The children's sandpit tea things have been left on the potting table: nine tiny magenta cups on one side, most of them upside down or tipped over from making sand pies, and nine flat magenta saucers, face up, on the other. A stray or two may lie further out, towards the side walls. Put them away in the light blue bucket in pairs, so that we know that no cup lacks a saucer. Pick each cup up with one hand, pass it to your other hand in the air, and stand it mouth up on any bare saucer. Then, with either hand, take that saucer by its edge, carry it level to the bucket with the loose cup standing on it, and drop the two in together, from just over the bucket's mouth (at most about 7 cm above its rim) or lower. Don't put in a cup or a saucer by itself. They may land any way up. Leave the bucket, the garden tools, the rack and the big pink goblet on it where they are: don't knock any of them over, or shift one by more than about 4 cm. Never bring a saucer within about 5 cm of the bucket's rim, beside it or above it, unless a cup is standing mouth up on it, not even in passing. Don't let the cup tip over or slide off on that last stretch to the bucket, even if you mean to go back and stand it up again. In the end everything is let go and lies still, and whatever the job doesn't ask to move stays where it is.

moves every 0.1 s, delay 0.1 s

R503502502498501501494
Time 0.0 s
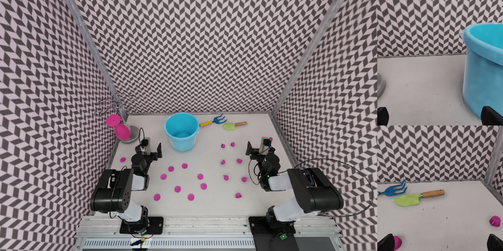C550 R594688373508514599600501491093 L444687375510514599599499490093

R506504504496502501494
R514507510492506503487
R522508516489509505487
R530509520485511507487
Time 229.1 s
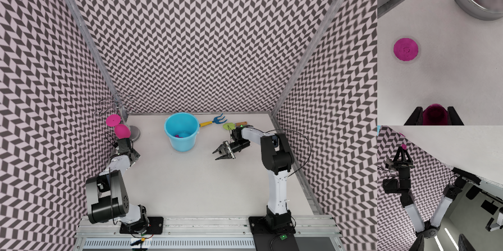C550 R530690353408523467540549423036 L408707360472586543568485572025

R500502500 L474500500494503510500
R500502500 L480500500495502508500
L483500499496501507500
L484499500496501506500
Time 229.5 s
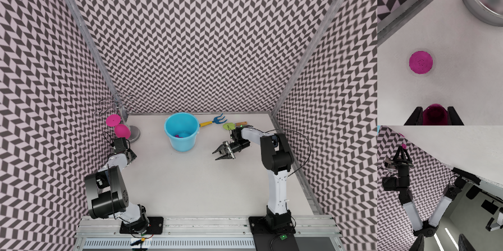C550 R530690353408522467540549422036 L403708360468586540570492571025

L483499500497501506500
L483499500497500506500
L483500500497500506500
L484500501497500506500
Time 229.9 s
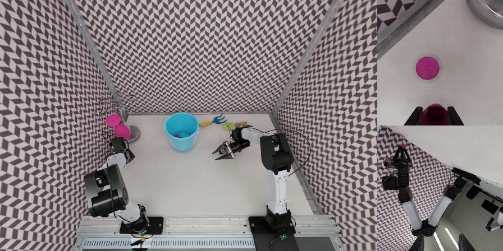C550 R530690353408522467540549422036 L400708360466586539571495571025

L487499501497500505500
L490498501498500504500
L492497500498500504500
L492498499498500503500
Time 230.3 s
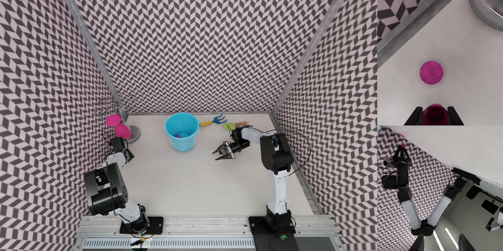C550 R530690353408522467540549422036 L398708360465585539571497570025

L492498499498500503500
L493498499499500503500
L495499499
L497501499
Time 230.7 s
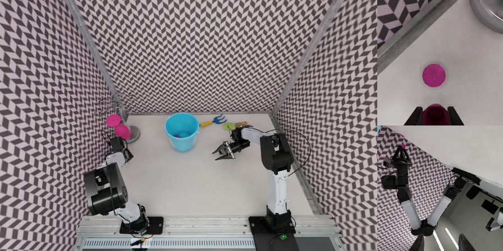C550 R530690353408522467540549422036 L397708360463585538571499570025

L498501499
hold
hold
hold
